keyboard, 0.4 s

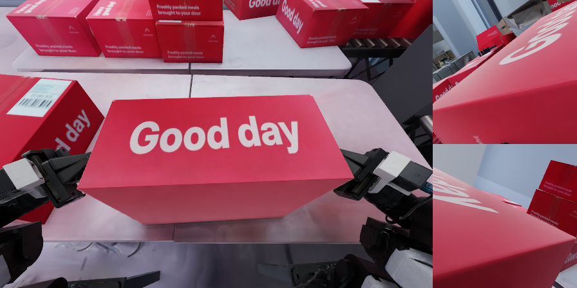R 223 288 183, -76 -19 63, 65 -39 66, 0. L -201 286 162, 83 -16 53, 54 48 -69, 0. Camera 555, 3 84 54, 100 -3 0

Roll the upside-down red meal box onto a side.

R> d7 r7 w15 k1 e2 j2 L> a9 r5 w17 q4 l2
